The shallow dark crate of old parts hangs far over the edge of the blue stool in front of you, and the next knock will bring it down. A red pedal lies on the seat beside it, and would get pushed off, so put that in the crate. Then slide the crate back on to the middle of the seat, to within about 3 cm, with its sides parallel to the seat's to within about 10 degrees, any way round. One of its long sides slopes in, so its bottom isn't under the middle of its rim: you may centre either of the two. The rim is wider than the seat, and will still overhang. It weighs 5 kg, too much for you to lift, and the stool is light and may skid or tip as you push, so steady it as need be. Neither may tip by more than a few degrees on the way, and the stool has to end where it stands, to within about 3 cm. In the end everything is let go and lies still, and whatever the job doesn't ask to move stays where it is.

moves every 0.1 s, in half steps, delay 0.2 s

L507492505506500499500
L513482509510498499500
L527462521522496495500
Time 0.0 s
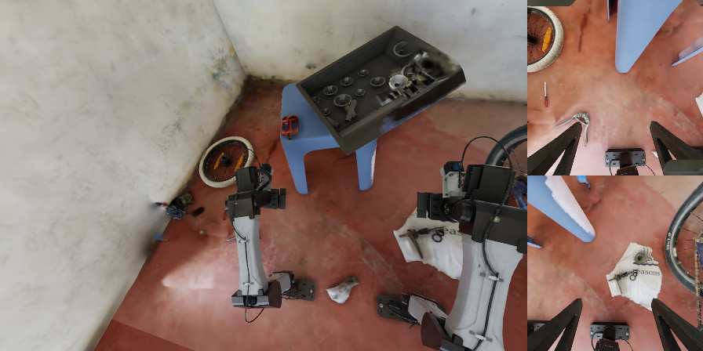C554 R571673309508587548598502481092 L451674335511588547598499478092

L540442530534494494500
L546422533541492493500
L548412529547488492500
L548404531549486490500
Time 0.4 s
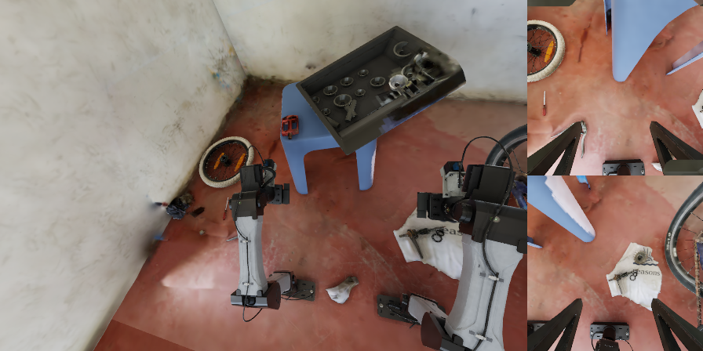C554 R571673309508587548598502481092 L456670340513582555597499478092

L544402529549484490500
L538408534547484490500
L535408538547482490500
L523420546541484493500
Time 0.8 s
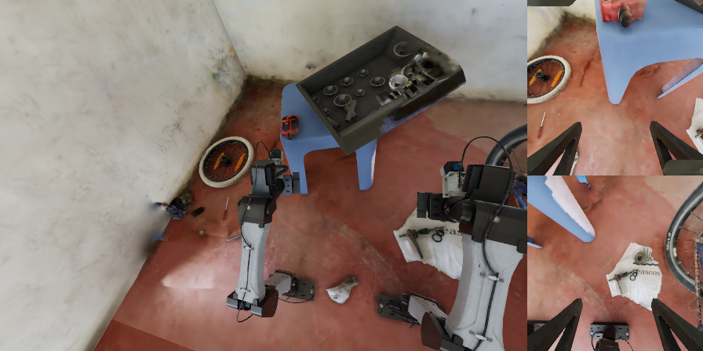C554 R571673309508587548598502481092 L467657347516565575598500479092

L514434555536484494500
L506454554526486497500
L504470554518490498500
L502470548516494498500
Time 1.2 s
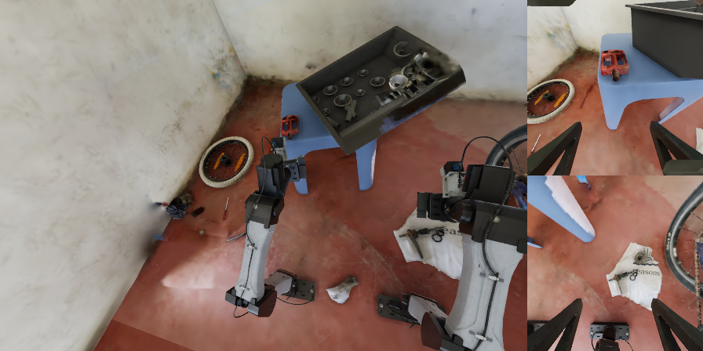C554 R571673309508587548598502481092 L473645355514544589599500485092

L501466542516494498500
L500464534516496498500
L495460529516496498500
L492460521514496500500
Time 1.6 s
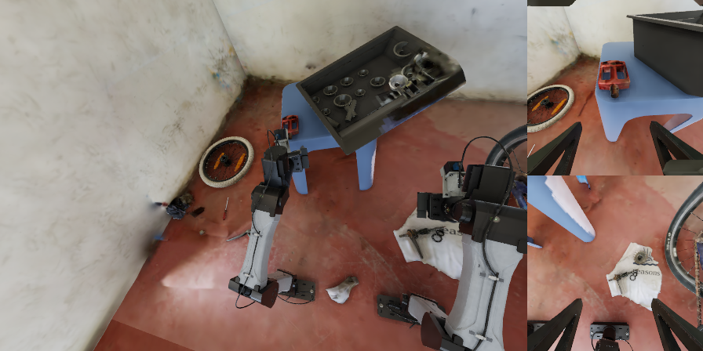C554 R571673309508587548598502481092 L475645364512540591599499487092

L492462519514496500500
L492462519514496500500
L492464519514496500500
L492464519512496503500
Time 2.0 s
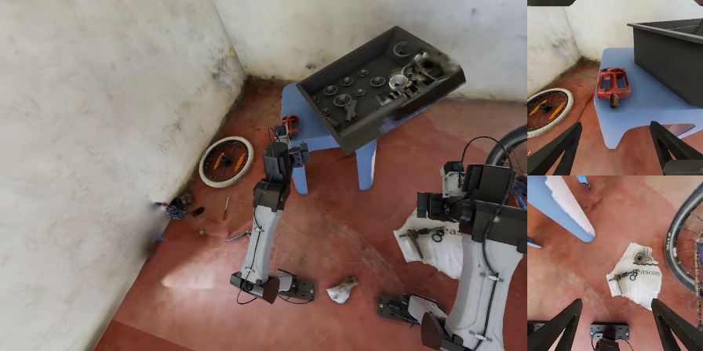C554 R571673309508587548598502481092 L476643367512536592599499487092

L492464517512496503500
L489466513512498503500
L489466507510498501500
L490468503508498501500
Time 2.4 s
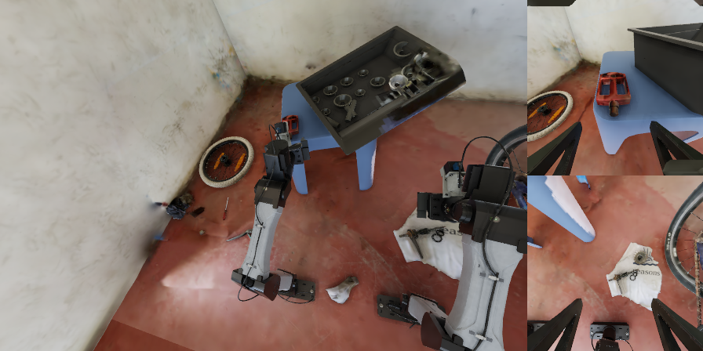C554 R571673309508587548598502481092 L476642370512534593599499488092

L494470501508498501500
L494472501508498501500
L494474501508498501500
L494476501506498501500
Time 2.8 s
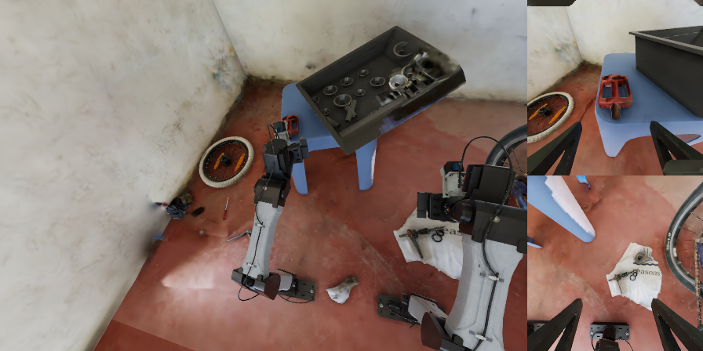C554 R571673309508587548598502481092 L475642371511533594599499489092

L494482501
L496490500
hold
hold
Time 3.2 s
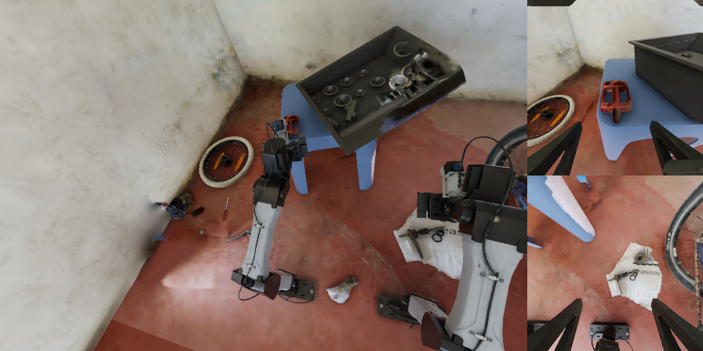C554 R571673309508587548598502481092 L475638370511530595599499489092

hold
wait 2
L501506512
L503512524502498500500
L507520541
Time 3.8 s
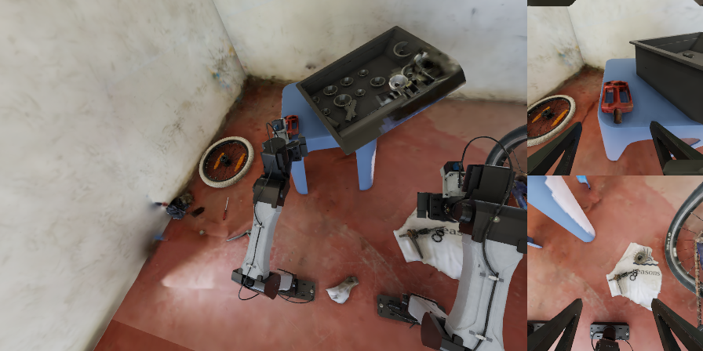C554 R571673309508587548598502481092 L475638371510530595599500490092

L508526547500496500500
L506532548
L504520532
L501506524502498500490
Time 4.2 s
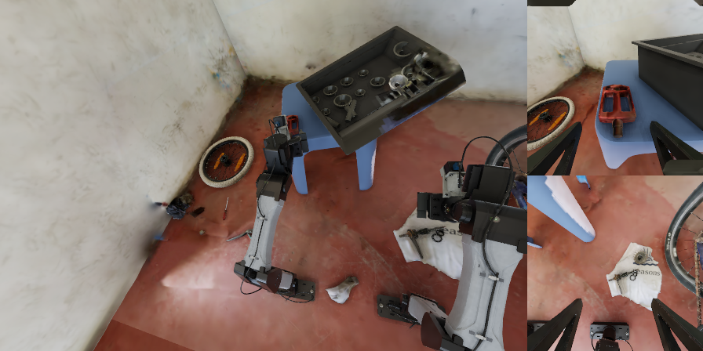C554 R571673309508587548598502481092 L476641377509529595600500491092

L500494518506498499490
L502494520506500499495
L502502520
L502504518
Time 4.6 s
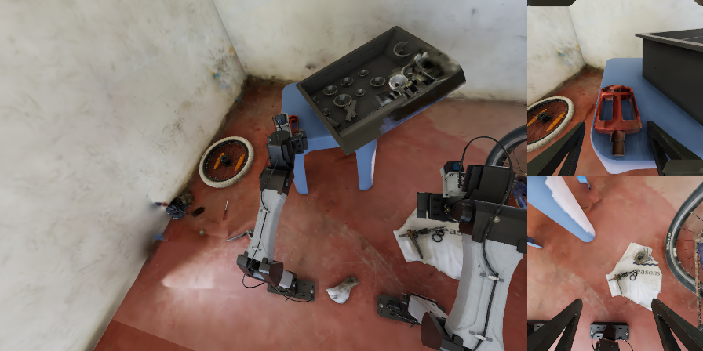C554 R571673309508587548598502481092 L476643382508529595600500492083

L504504518
L504500518
L506500515
L505498509
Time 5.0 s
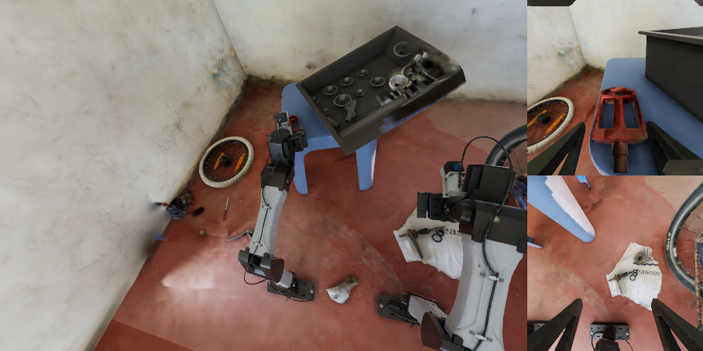C554 R571673309508587548598502481092 L476645385507529595600501493083

L506496503
L506496501
L506498501
L506498501
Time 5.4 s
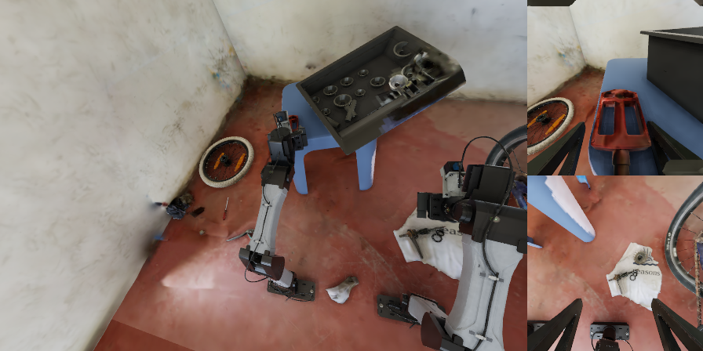C554 R571673309508587548598502481092 L476645386506529596600501493083

L506498501
L504500502
L504500502
hold
hold
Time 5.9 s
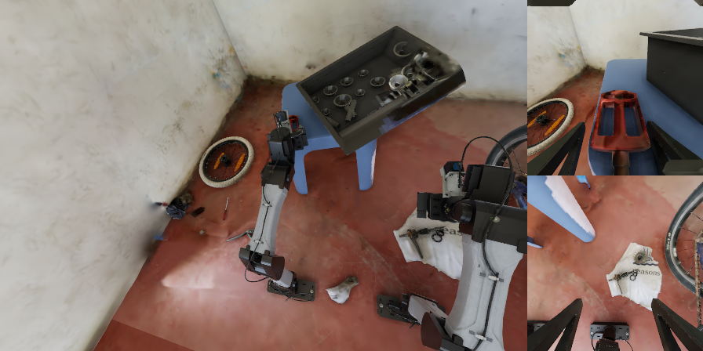C554 R571673309508587548598502481092 L476645386507528596600500493083

hold
hold
hold
hold
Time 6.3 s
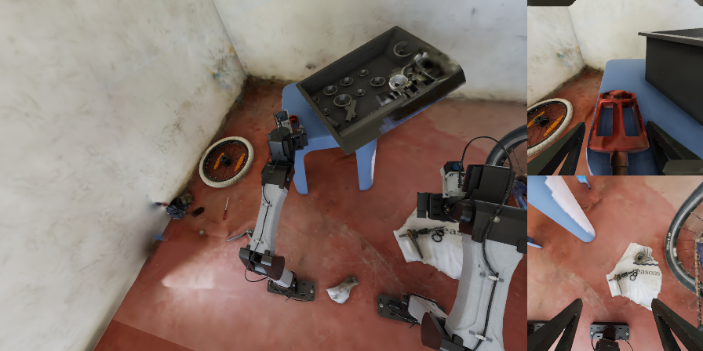C554 R571673309508587548598502481092 L476645386507528596600500492083

L500500500500498500495
L500500500500498500495
L500500500500498500492
L500500498500498500492
L500500498500500500492
L502500498500500500492
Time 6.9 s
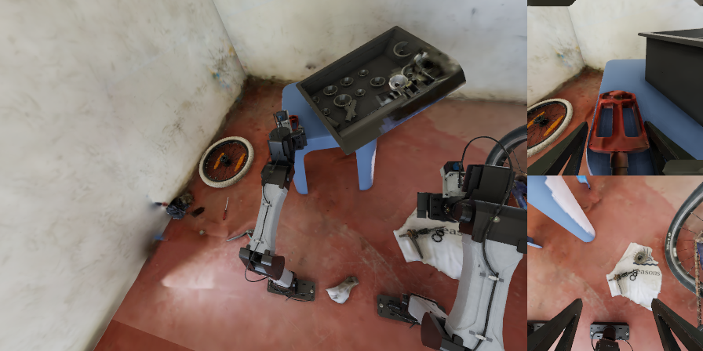C554 R571673309508587548598502481092 L476645387508528596600500492074

L502500498500500500492
L500500498500500500492
L500500498500500500492
L500500498500500500492
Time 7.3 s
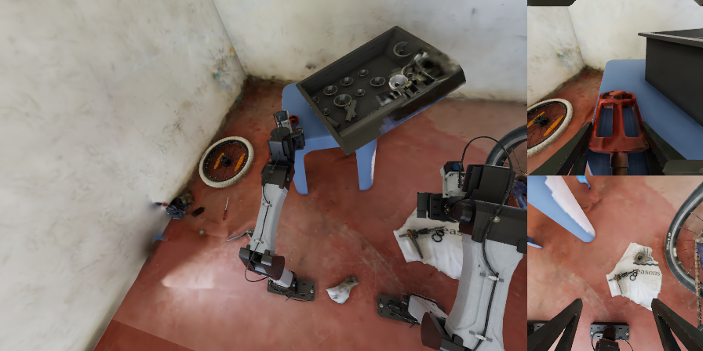C554 R571673309508587548598502481092 L476645387508528596600500492062

L500500498500500500495
L498500498500500500495
L498500496500506500506
L498500496500512500500
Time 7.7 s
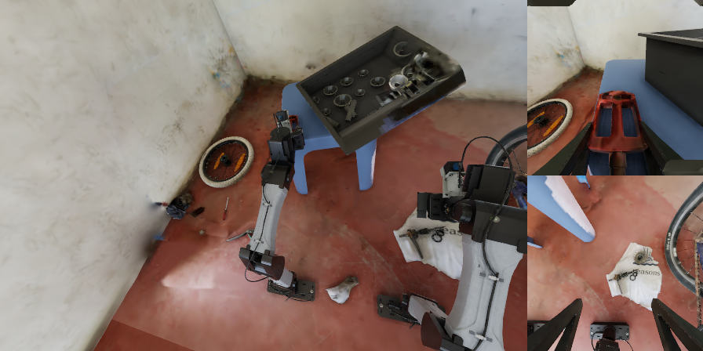C554 R571673309508587548598502481092 L476645387508528596600500492060

L495500491500526500500
L494500487500538500500
L495500478498546500500
L499500474498552502500
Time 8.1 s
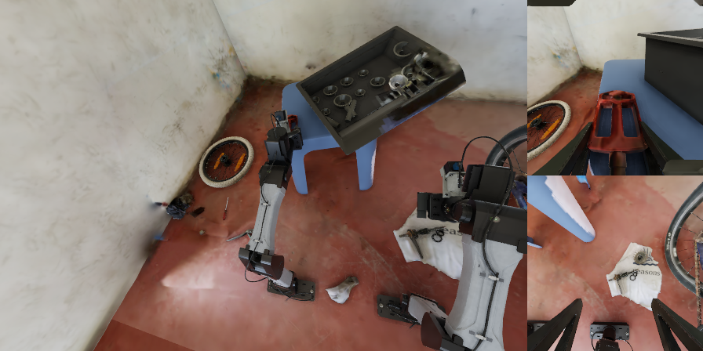C554 R571673309508587548598502481092 L475645387513528595599500487060

L504500469500554500500
L506498465500556500500
L508498463500558500500
L510498463500558500500
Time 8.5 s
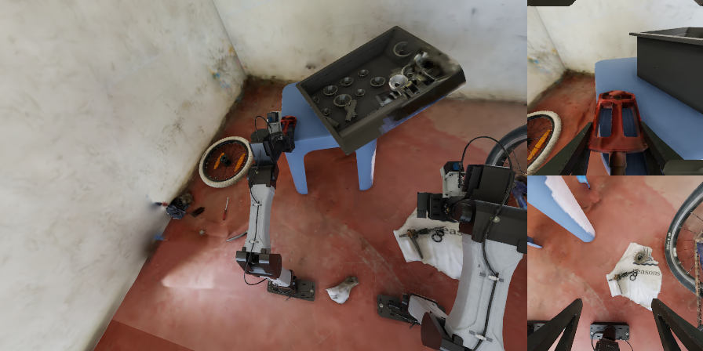C554 R571673309508587548598502481092 L472645386533528590594499466060

L512498464500560500500
L515496470502560500500
L517496476502552500500
L518496478504546498500
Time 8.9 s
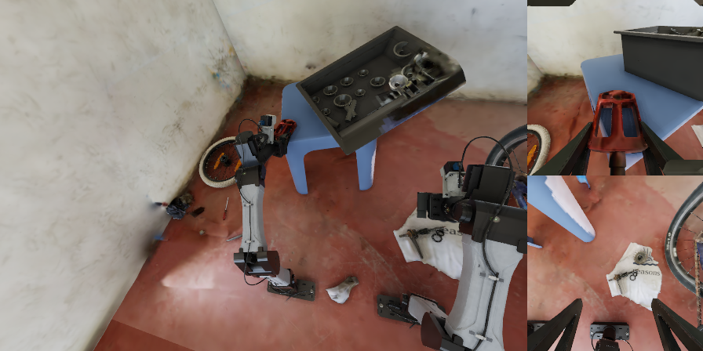C554 R571673309508587548598502481092 L470645383553529580584498445060

L518496482504532498500
L516496484502524498500
L515496486500516498516
L513496488502512498516
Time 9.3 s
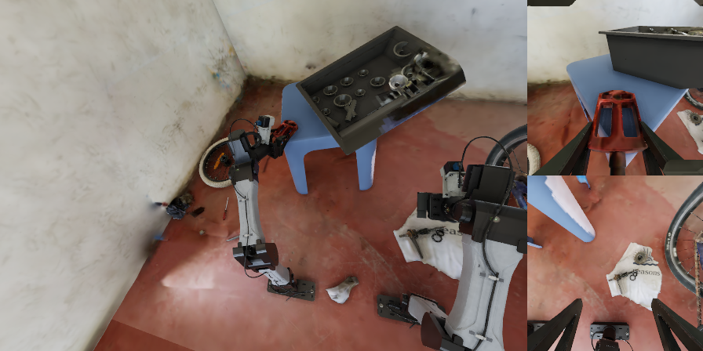C554 R571673309508587548598502481092 L470645381565529570573499432060

L509498493500508498509
L505502493500506498500
L504502496
hold
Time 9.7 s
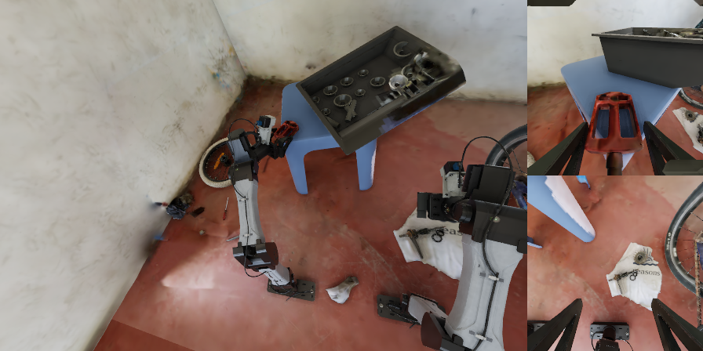C554 R571673309508587548598502481092 L471644380568528567570499429075

L500504500505502493500
L498504500511500489500
L497510494513500476500
L496502482518498466500
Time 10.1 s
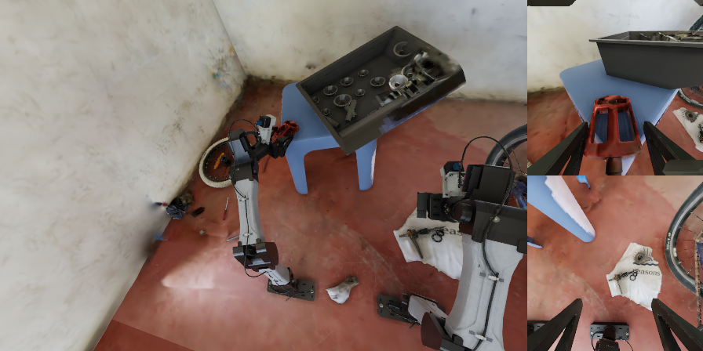C554 R571673309508587548598502481092 L472643381570524567568502427075

L497496472519500459500
L499500472513502454500
L497508478509502453500
L494516487504502451500
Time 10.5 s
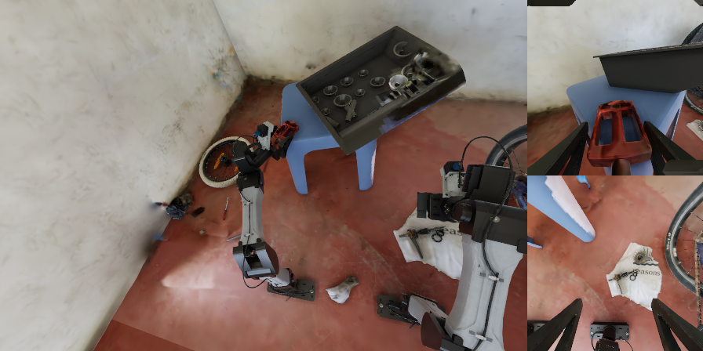C554 R571673309508587548598502481092 L471643381573498569568511428075

L493516491504502451500
L492520501504502449500
L488534516502502447500
L489538523502502445500
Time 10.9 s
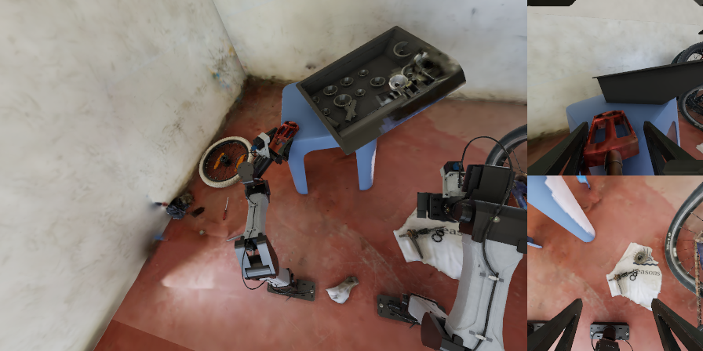C554 R571673309508587548598502481092 L471640376573470562567514427075

L491534523496502452500
L492528521493502459500
L492516515490500469500
L491512513489498477500
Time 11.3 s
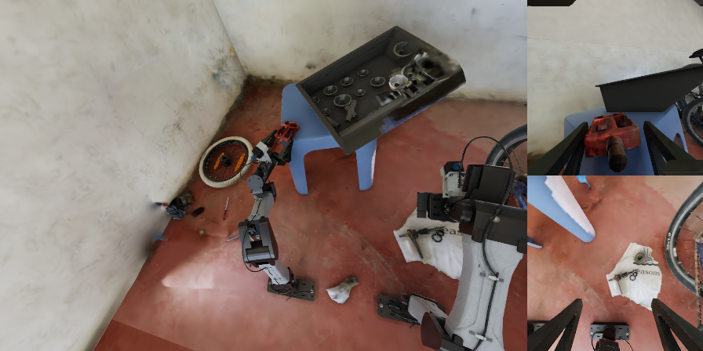C554 R571673309508587548598502481092 L470643376567450555568510427075

L491510511490498483500
L493512509490498485500
L495512509490498487500
L495514509491498489500
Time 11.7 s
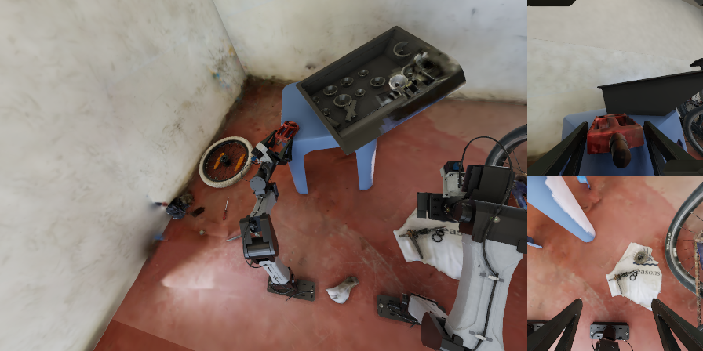C554 R571673309508587548598502481092 L470643377563446555568506427075

L497510506493498491500
L496506504497500494500
L498504504
hold
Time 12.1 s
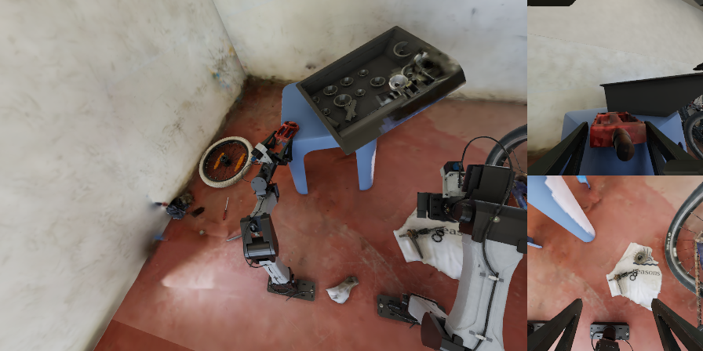C554 R571673309508587548598502481092 L469644378561445557569500427075

hold
L502496498
L502496498
L502496498
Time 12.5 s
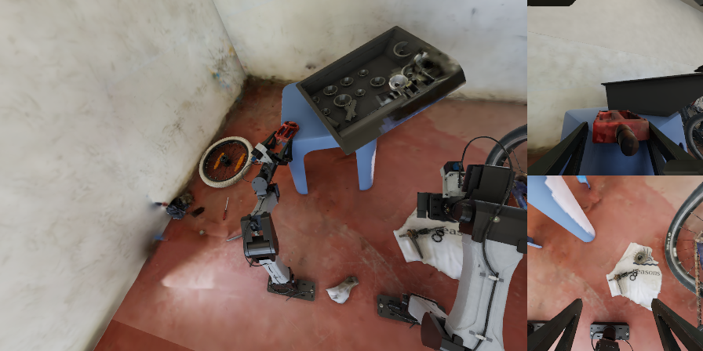C554 R571673309508587548598502481092 L469645378560445558569498427075

L502496498
L502496498
L502496498
L502496498
L502496498500500500494
L502496498500500500494
L502496498500500500488
L500496498500500500488
L500496498500500500488
L498496498500500500488
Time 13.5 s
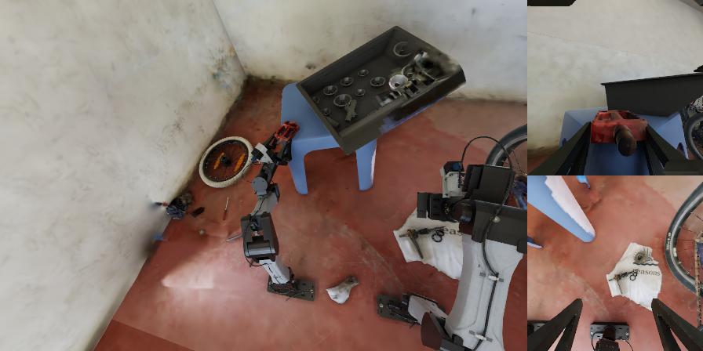C554 R571673309508587548598502481092 L469645378560445558569499427064

L498496498500500500494
L500496498500500500494
L498486496500500500494
L493478493500500500504
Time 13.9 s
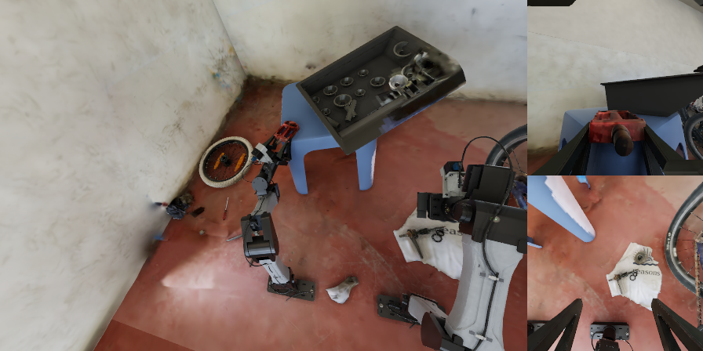C554 R571673309508587548598502481092 L469645378560445558568499427061

L494450483500500502500
L495424474500500504500
L509392457497500512500
L521366437498500520500
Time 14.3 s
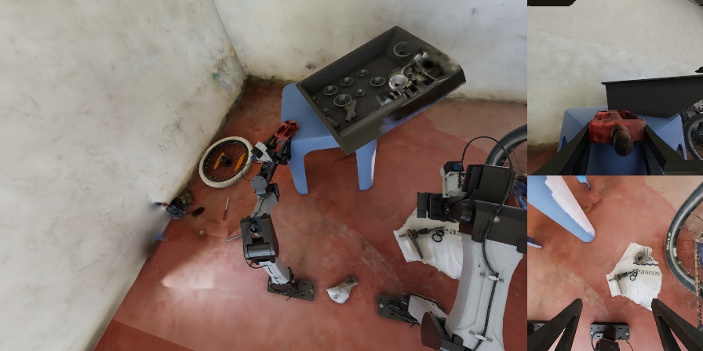C554 R571673309508587548598502481092 L469644379560448560568495427061

L518374431514500518500
L533360420519498524500
L548376432501496528500
L565374432498492532500
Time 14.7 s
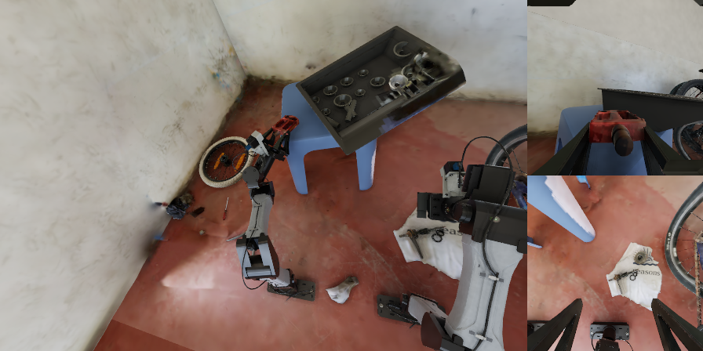C554 R571673309508587548598502481092 L471632375563460566568489428061

L544380432519492526500
L539372433525486525500
L527404455514484520500
L526416467512484519500
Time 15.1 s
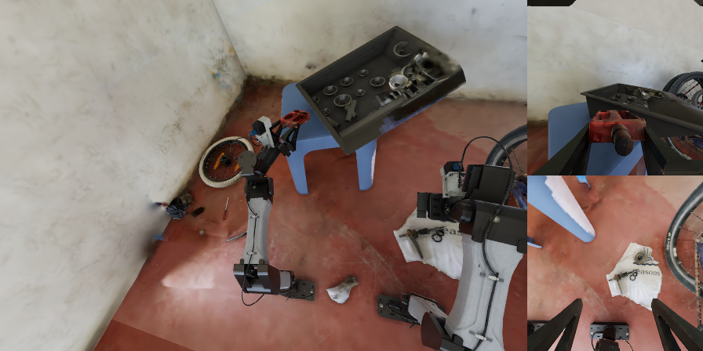C554 R571673309508587548598502481092 L482619368569477569569489428061

L507430475519486512500
L497450488519488506500
L492476499513490505500
L494480499510494503500
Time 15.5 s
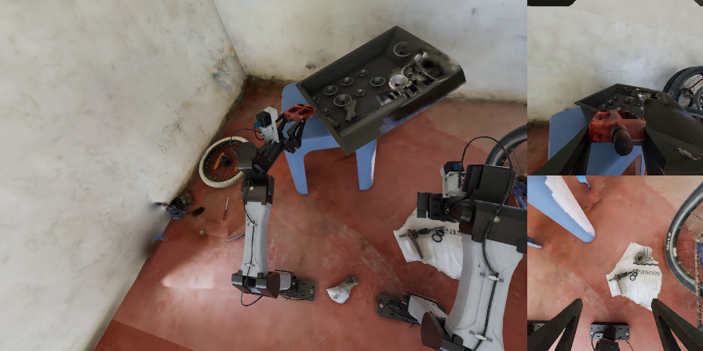C554 R571673309508587548598502481092 L487610363567482572572494431061

L496480496508496503500
L497480494508496501500
L498482496508498501500
L500490498
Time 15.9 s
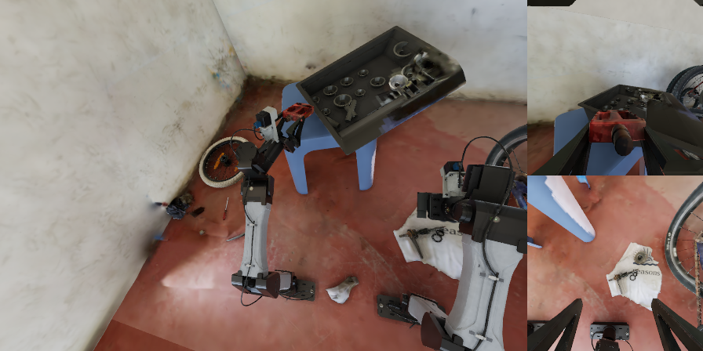C554 R571673309508587548598502481092 L486609363566482573574497433061

L500490496
L500492498
L500496498
hold
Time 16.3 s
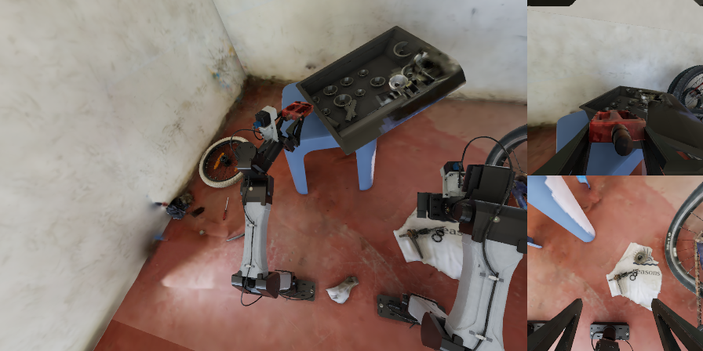C554 R571673309508587548598502481092 L486608363565481573574499433061

hold
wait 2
L514502498496500502500
L528504497
L554504494493502507500
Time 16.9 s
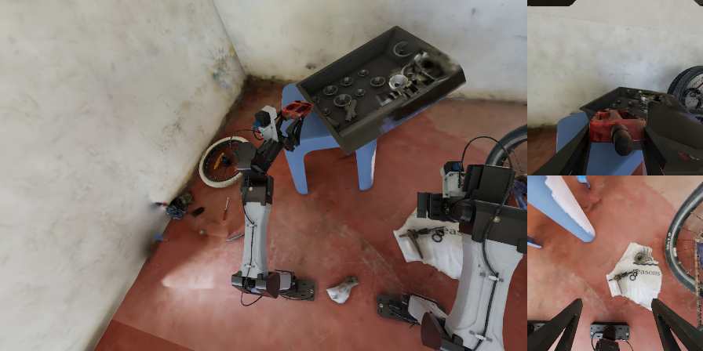C554 R571673309508587548598502481092 L486607363565480573574499433061

L570510496489500509500
L559510501491498509500
L557512505489496511500
L561514507487496514500
